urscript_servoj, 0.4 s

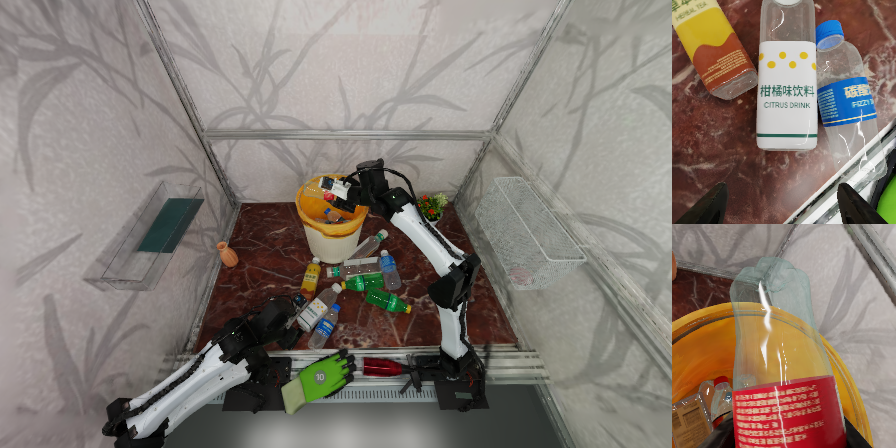R joints 35 119 130 -38 -14 -45, 460 68 342, 56 69 -45, 79 -28 55, 51. L joints -49 29 29 -60 -4 -7, 113 192 102, 39 -34 -85, -65 -76 0, 69. Camera -122 68 888, 64 -1 -77, -1 -100 1
servoj([0.6053, 2.0846, 2.2642, -0.6664, -0.2403, -0.7844]) # right
rq_move(116) # right
servoj([-0.8511, 0.5005, 0.5081, -1.0439, -0.0725, -0.1167]) # left
rq_move(65) # left

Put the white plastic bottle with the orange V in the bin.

servoj([0.6031, 2.0881, 2.2856, -0.6858, -0.2423, -0.7855]) # right
rq_move(14) # right
servoj([-0.8073, 0.5864, 0.3777, -0.8222, -0.0408, -0.0746]) # left
rq_move(66) # left
